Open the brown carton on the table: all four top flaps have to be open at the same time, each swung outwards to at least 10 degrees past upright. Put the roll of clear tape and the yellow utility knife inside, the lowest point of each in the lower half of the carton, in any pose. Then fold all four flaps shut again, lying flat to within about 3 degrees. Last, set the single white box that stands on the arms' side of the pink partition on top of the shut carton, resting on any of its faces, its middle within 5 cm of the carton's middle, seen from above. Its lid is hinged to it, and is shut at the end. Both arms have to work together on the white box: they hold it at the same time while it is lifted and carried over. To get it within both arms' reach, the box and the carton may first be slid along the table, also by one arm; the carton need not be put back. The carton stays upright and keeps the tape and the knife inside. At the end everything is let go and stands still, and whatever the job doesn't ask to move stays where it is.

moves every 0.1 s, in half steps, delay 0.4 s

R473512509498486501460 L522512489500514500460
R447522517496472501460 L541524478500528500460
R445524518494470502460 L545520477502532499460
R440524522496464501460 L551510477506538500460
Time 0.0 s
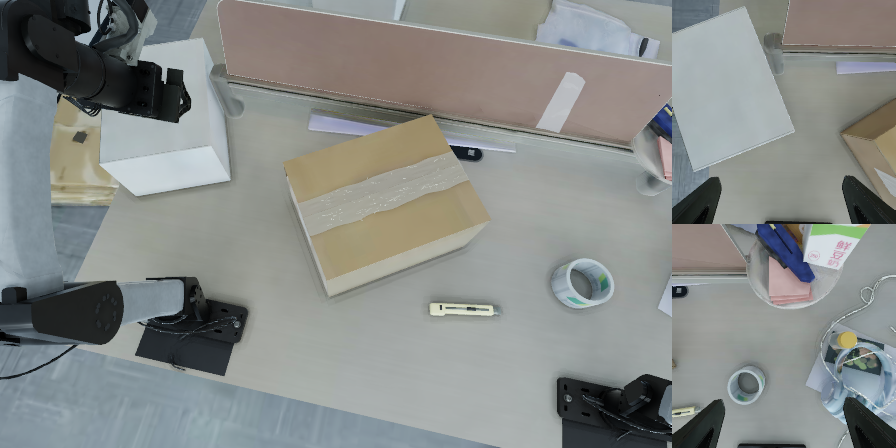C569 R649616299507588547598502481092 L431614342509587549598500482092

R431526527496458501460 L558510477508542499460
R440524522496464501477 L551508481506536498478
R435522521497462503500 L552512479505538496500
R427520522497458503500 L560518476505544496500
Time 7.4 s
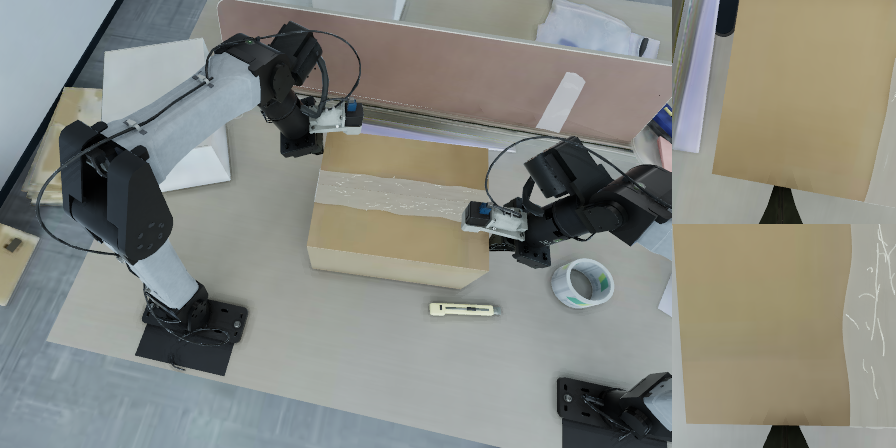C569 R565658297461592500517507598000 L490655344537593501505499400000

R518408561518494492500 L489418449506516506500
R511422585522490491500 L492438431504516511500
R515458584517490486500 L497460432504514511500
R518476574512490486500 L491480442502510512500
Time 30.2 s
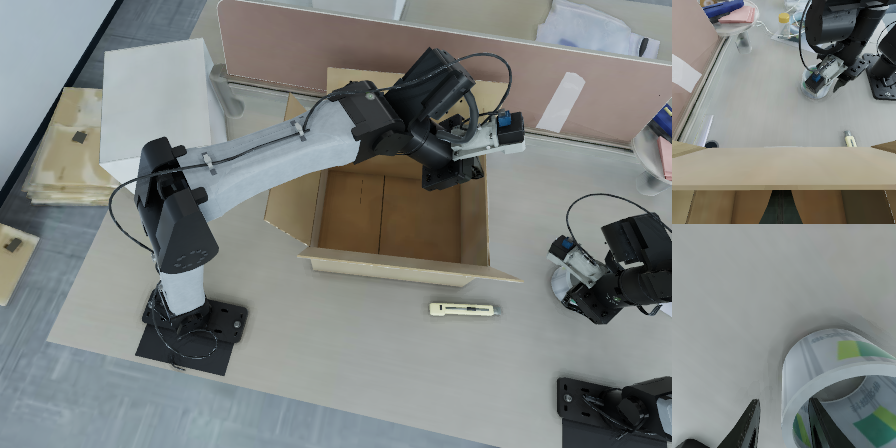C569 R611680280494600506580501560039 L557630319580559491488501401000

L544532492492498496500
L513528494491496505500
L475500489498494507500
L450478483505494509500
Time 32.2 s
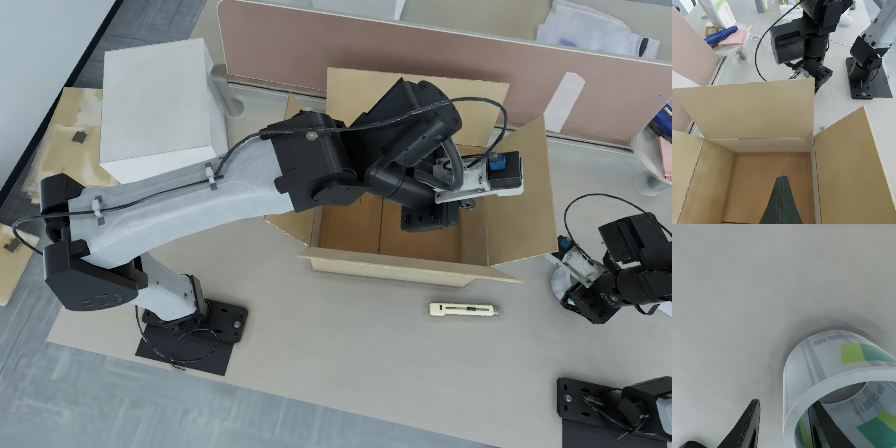C569 R611681280495600505580501560039 L541614297581559501491514401000

L427518452509494514500
L432530453505492515500
L448554458503490522500
L465570463503488528500
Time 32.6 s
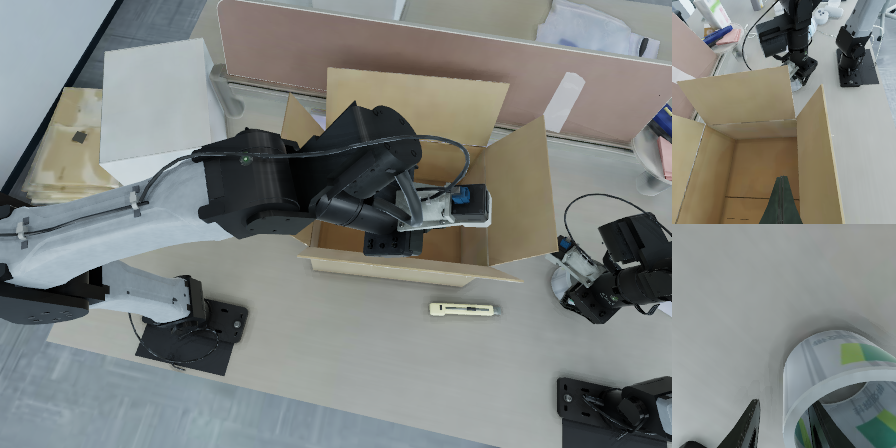C569 R611681280495600505580501560039 L529610287579561503489519403000

L474586466502486533500
L481576481503486528500
L494584481504484532500
L502588474506484538500
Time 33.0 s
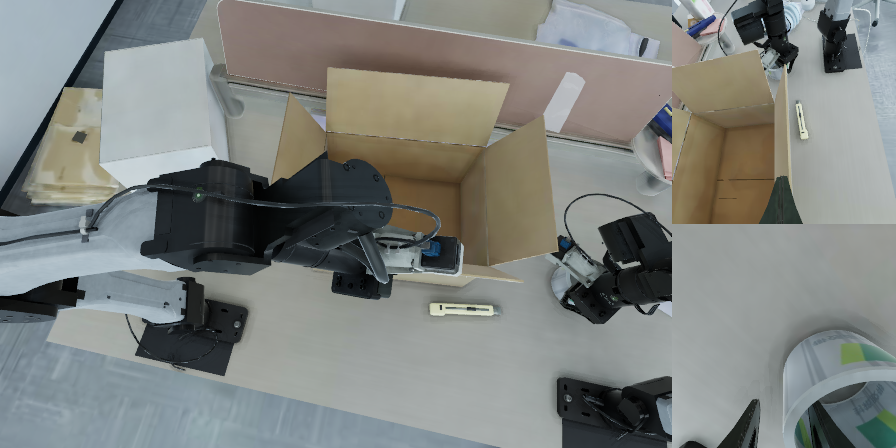C569 R611681280495600505580501560039 L522613278575566503486520403000

L503578476505486534500
L515566482508484531500
L522556484511482528500
L523548488512484523500
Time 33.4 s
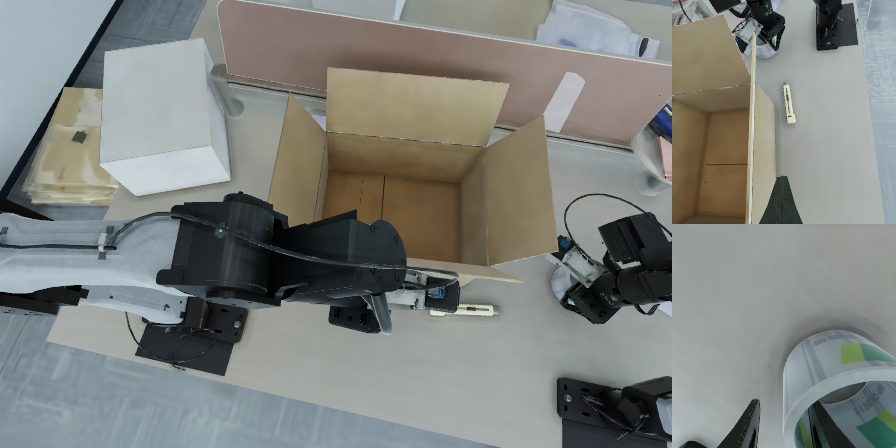C569 R611681280495600505580501560039 L520622270565576504485518403000

L530558494515482527500
L539556502517482526500
L545552502518482523500
L547558514518482523500
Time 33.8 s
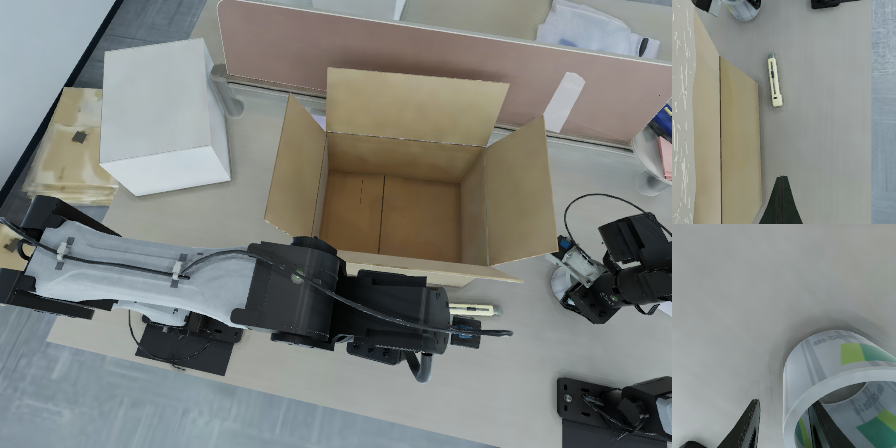C569 R611681280495600505580501560039 L523634264549587508485518403000

L552554525518480522500
L557554534517480520500
L540542531515484514500
L538544534514486512500
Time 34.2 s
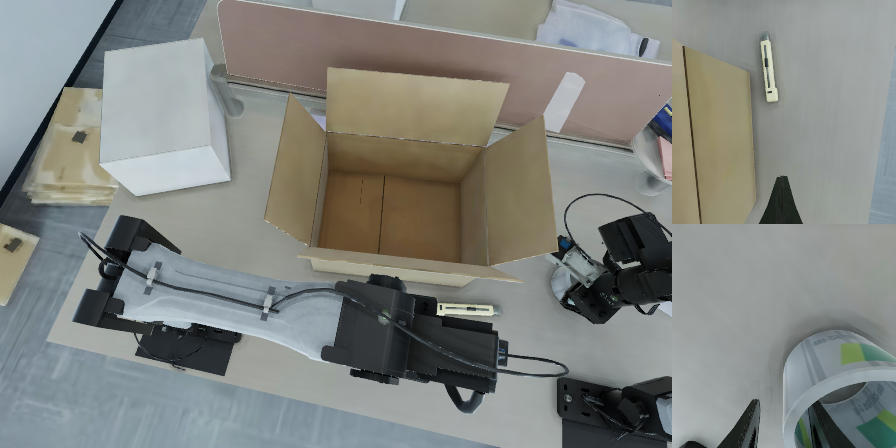C569 R611681280495600505580501560039 L530644261534593516487522403000

L542546539514486512500
L550552543515486514500
L532550540513488515500
L524544541512490511500
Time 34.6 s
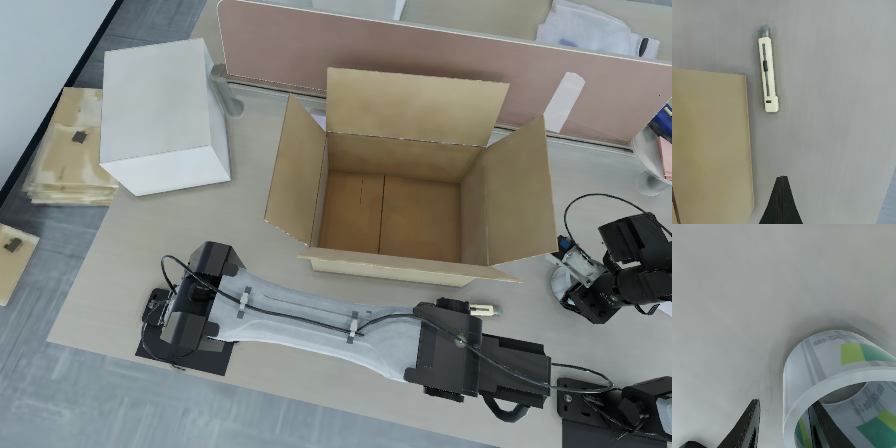C569 R611681280495600505580501560039 L539652261524595523490525404000

L518532541511490507500
L516530541511490507500
L511532539509490510500
L507532535509492510500
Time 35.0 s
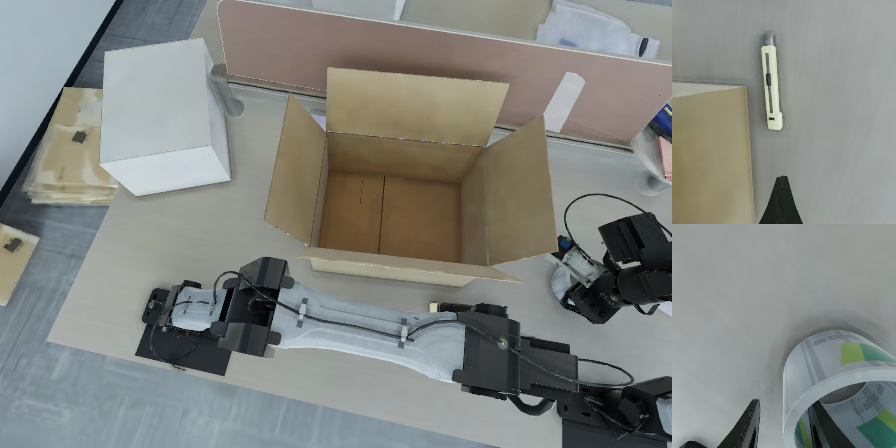C569 R611681280495600505580501560039 L547660263517595527492528404000

L505528534509494510500
L502524533509494508500
L502522533509494508500
L502524533509494510500
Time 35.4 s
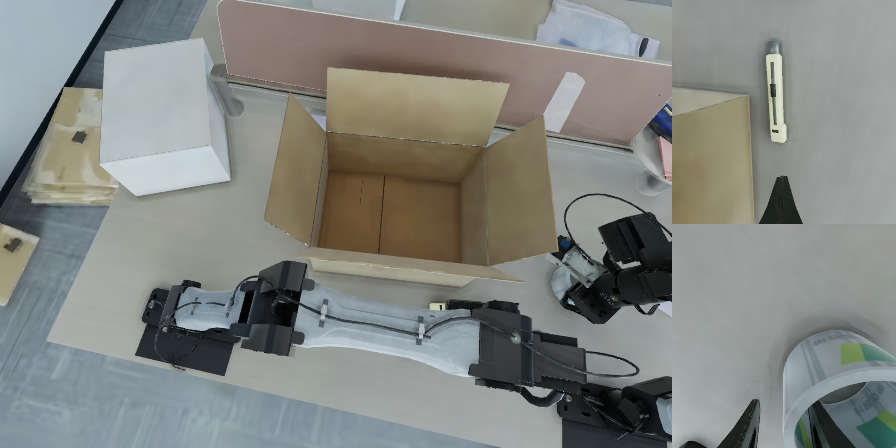C569 R611681280495600505580501560039 L551664266515595528494529405000

L502524533509494510500
L499522530509494508500
L495516529509494508500
L492510528508496506500
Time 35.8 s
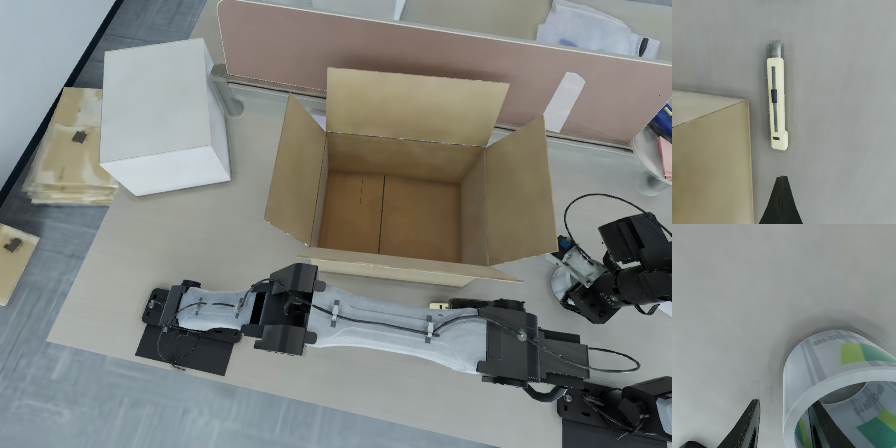C569 R611681280495600505580501560039 L552666267514595529495530405000

L492510528508496506500
L490512527509496508500
L490512527509496508500
L493512523508496506500
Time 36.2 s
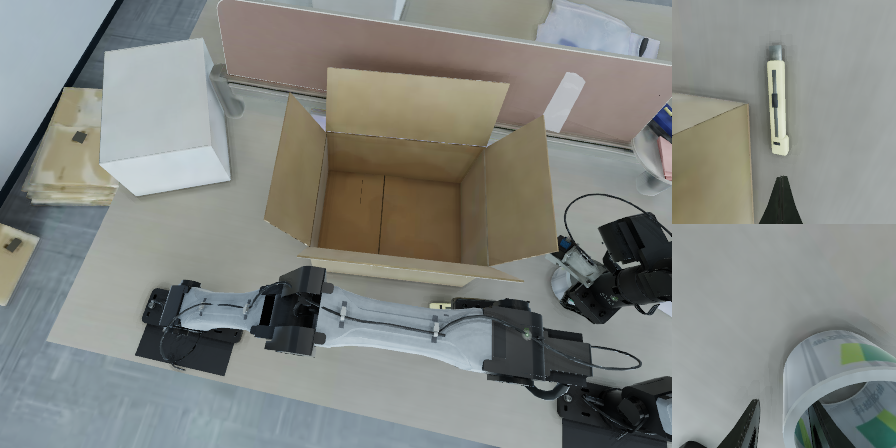C569 R611681280495600505580501560039 L553667267513595529495530405000

L496510514505498503500
L496506508
L492506502
L496502499
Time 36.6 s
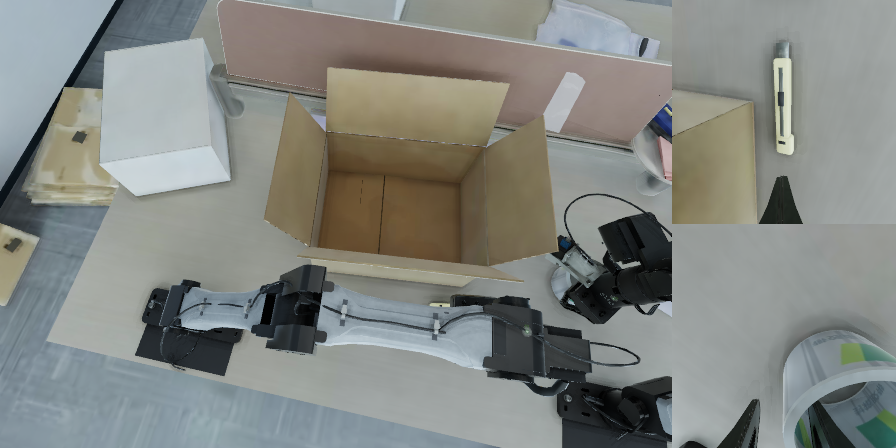C569 R611681280495600505580501560039 L553668270511594532496532405000

hold
L501496497
L501492497
L504492499
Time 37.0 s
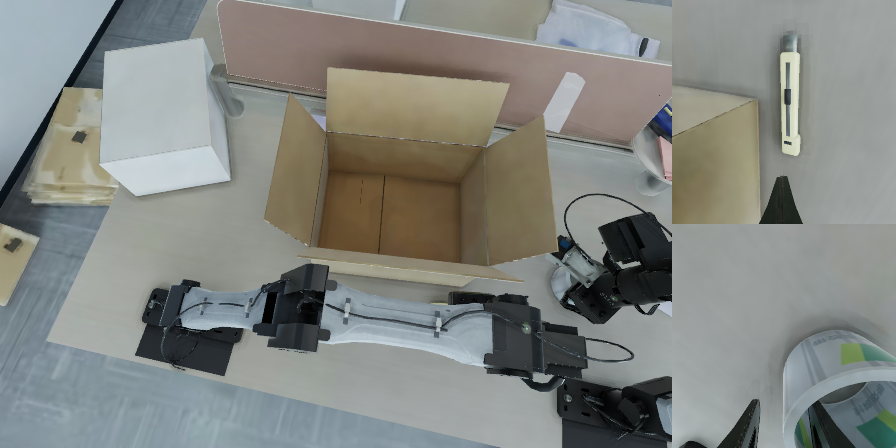C569 R611681280495600505580501560039 L552669271509594533496534406000

L502492499
L504490499
L502490499
L501490497
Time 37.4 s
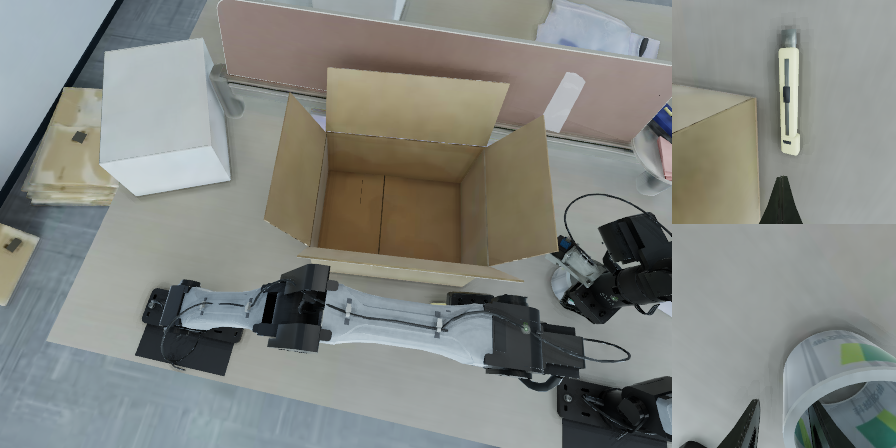C569 R611681280495600505580501560039 L552670271508594533495534406000

L501490497
L501490497
L502492499
L502492499
L501492497
L501492497
R500500500500500500461 L501500504499498496540
R500500500500500500461 L501508508499498492540
R500500500500500500484 L495518516499498492529
R500500500500500500490 L488524521501496496507
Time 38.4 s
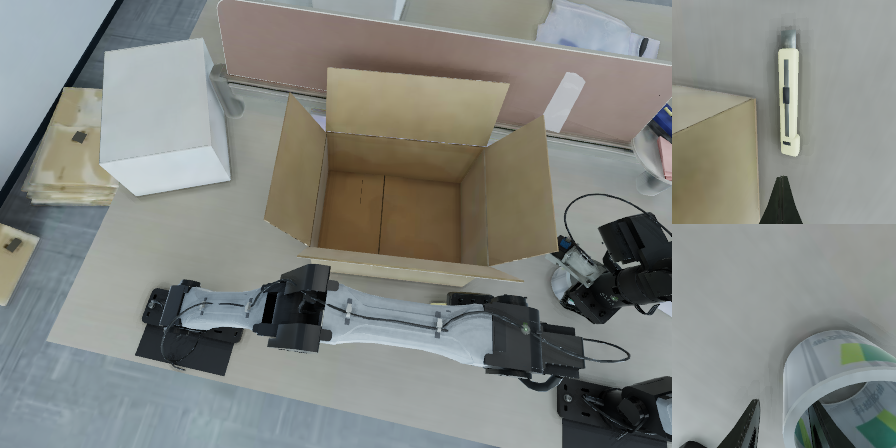C569 R611681280495600505580501560039 L552670271508594533495534406000

R498492507503500501490 L487534525
R497482511505500503490 L489542525501498502500
R498466513508500504490 L490546520501498502500
R497448518511500503490 L491544518
